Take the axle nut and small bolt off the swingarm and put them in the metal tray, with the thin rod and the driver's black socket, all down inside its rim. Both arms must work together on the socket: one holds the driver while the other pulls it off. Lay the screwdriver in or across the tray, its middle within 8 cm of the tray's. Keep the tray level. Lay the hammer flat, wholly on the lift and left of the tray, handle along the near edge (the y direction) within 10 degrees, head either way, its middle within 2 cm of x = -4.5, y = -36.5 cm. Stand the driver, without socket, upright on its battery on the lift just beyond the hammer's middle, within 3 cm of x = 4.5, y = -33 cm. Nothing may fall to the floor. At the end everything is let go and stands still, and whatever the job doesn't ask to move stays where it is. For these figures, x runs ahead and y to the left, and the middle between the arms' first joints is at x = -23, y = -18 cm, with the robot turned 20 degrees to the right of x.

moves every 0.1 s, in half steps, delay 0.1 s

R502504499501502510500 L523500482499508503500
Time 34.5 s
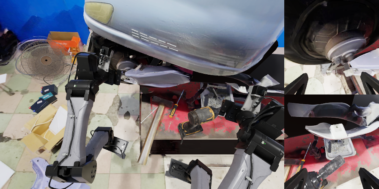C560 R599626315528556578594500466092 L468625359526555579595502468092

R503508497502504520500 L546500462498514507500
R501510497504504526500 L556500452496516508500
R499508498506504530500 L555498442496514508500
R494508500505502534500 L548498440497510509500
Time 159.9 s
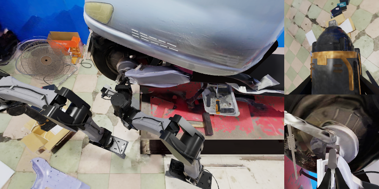C560 R483640359509502600485401503008 L358640319449585516574534557065

R503498482496500463493 L487490504503500508490
R502498474499500479493 L487490504503500508490
R501500466500500487492 L487490504503500508490
R502498461499500492493 L487490504503500508490
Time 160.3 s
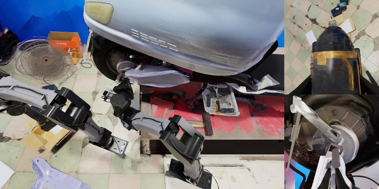C560 R483641358509501600465406504008 L358640319449585516574534557065

R504498461500502494493 L485488505503500508490
R505498463 L485490505503500508490
R505498463 L487490504503500508490
R505498463 L487490504501500508490
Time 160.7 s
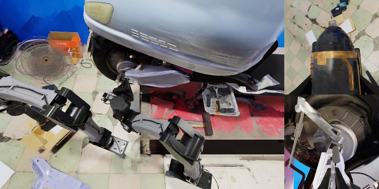C560 R483641356510501600464407504008 L358640319449585516574534557065

R504498461 L487490504503500508490
R506498467 L487490504503500508490
R506496473 L484490503503500508490
R508488479 L487490504503500508490
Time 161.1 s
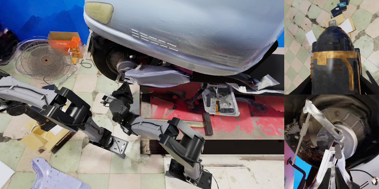C560 R482642353510501600462408505008 L358640319449585516574534557065

R506484481 L487488504503500508490
R507484483 L485490505501500508490
R507484483 L487490504501500508490
R505482484 L486490502503500508490
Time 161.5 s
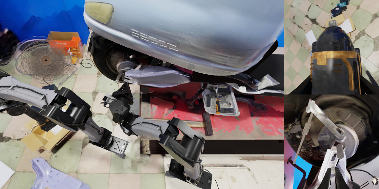C560 R483643352510502599461408506008 L358640319449585516574534557065

R502480487 L484490503503500508490
R499484492 L484490503503500508490
R501494497 L487490504503500508490
L487490504503500508490
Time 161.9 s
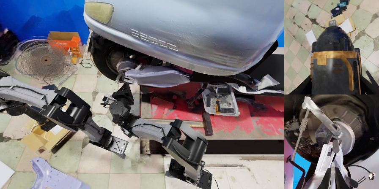C560 R483640350510501599462408505008 L358640319449585516574534557065

L485490505503500508490
L487488504503500508490
L487490504503500508490
L485490505503500508490
R522508482498504507493 L487490504503500508490
R546514466496508512493 L487488504503500508490
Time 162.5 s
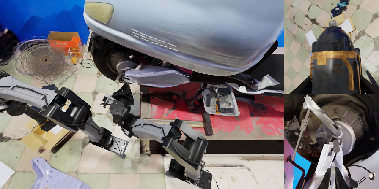C560 R484641350510501599461408505008 L358640319449585516574534557065

R554514459495510516492 L487490504503500508490
R558510453495512523492 L505486515502510512490
R562516450495514525492 L523482526502518514490
R569528446493516523492 L540476533504524518490
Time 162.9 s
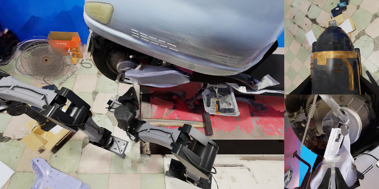C560 R492642344514504599467406508008 L358641319449585516575534557065

R550528460493512517493 L538468532504524518490
R553528464493514517492 L547458539507528521490
R558532460491514518493 L550454544508532525490
R572536451491516518493 L560456548508536525490
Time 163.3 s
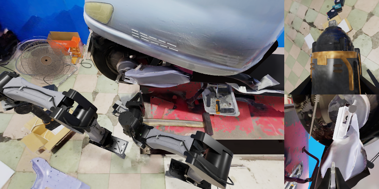C560 R501644337519508598477403512008 L365641322449584521579536550065

R555530463492514515492 L543464541507530521490
R561532467492514515492 L543466547508532518490
R570538469492516513492 L544468551509532520490
R584544462490518514492 L556470555507536521490
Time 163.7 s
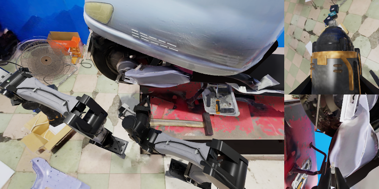C560 R510646331523513597488402516008 L375638327448581529583539539065

R568534471493516511492 L540470546509530520490
R573534478491518511492 L541466548511532520490
R582538479487520513492 L542464551511532522490
R596542479484522516492 L552466555510536524490
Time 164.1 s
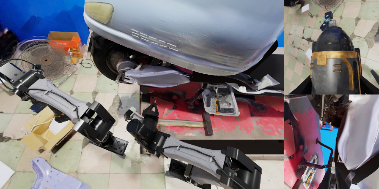C560 R519649326527518595497402519008 L385637332450579536587542528065

R577536483487518513492 L537468547511530520490
R576542488485516511492 L540468544510530518490
R579546491481514513492 L545468542510532518490
R594546490480516515492 L558470542507536521490
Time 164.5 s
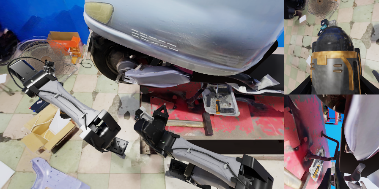C560 R532652324533524591508403523008 L394635337453577544588544516065

R569536492483512512492 L546474537508530516490
R563536494483512512492 L550474532508530512490
R569542498481512513492 L552476529508530510490
R588546498480514515492 L561476532506534513490
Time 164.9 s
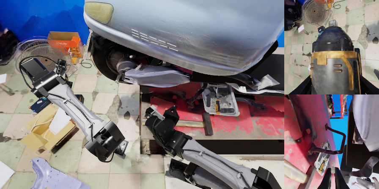C560 R544655324538532587518405527008 L405633339458575551588547504065

R565536498483510512492 L546478531508528512490
R555536501481506513492 L549478528509530508490
R558540504478504511492 L550480525508530506490
R577544502477508514492 L561478526508534504490
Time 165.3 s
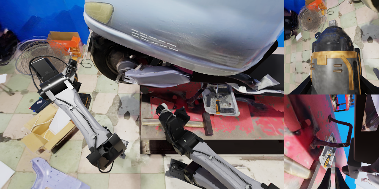C560 R556658324542540582529409529008 L416631340465575556588547492065

R555534501480504511492 L547478529508530504490
R546534504483498512492 L552474525511532501490
R553538508481498513492 L558470523511534501490
R570540508482500514492 L571462523513538500490
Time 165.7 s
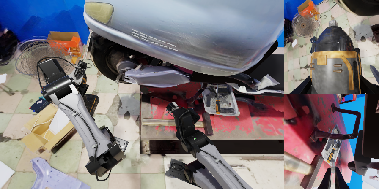C560 R567661324545547576536413532008 L425631339473576559587545482065

R544528513487496513492 L555462526515532499490
R535524518493484511492 L560456522516532497490
R541522522496476508492 L568450520516534497490
R563524524497474505492 L580444518516538497490
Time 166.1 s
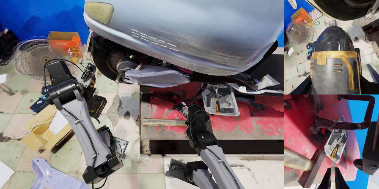C560 R580667323545556569543418538008 L436631337484577562584544468065

R538512527501474504492 L564448521518530496490
R530508534503468503492 L563452519516526491490
R534512539503464503492 L568458520513524489490
R558522536501468504492 L580456518511526490490
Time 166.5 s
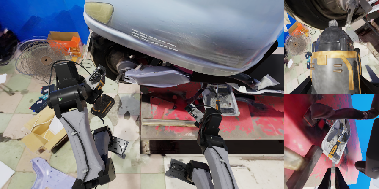C560 R591670324541558570543420541008 L448627334495575566578544456065

R540516531503470501492 L564458523513520489490
R533512536504466501492 L562456522514514485490
R542506539506466500492 L563458524513510487490
R563512538505468503492 L573456524513514489490
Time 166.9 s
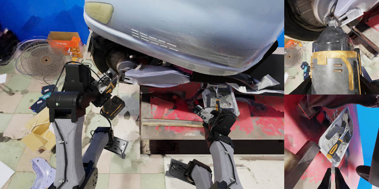C560 R601675325535561571541422547008 L460626331510575565571541442065

R549496539508472499492 L557458532513504489490
R551482546514470498492 L559458533514498485490
R557484546514470498492 L564460536515496489490
R576496545510470499492 L575462536517498494490
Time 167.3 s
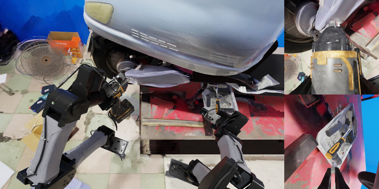C560 R611680327527563572539424552008 L472625327524575562561538431065

R558494536510476499492 L561464543516490492490
R550498538510474499492 L569466551516486491490
R553504539508472499492 L577468555518484492490
R571516542505474503492 L595468557524490496490
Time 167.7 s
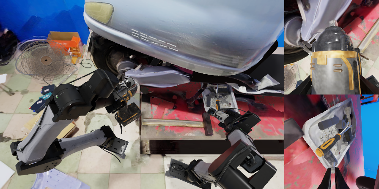C560 R621681330522563575535423554008 L481625324531576557553536423065

R550510532507480502492 L578468558523486494490
R533516537505482503492 L586468564526488489490
R524526547506486504492 L595468572528490489490
R536536558506490504492 L613476574530494490490
